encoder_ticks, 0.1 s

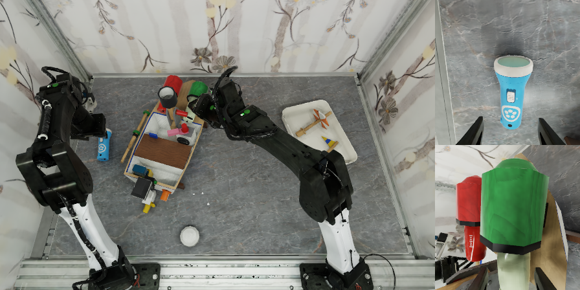R joints 38 127 112 -16 -9 62, 483 103 156, 53 62 -58, -8 -64 -76, 46. L joints 17 128 114 -72 1 10, 423 444 82, 5 1 -100, 10 -99 0, 59. Camera 2 36 858, 45 0 -89, 0 -100 0
2476,3498,3324,1861,1943,2749,46,2242,3505,3346,1226,2062,2164,59

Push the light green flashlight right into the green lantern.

2483,3526,3351,1857,1951,2752,47,2242,3505,3346,1226,2062,2164,59
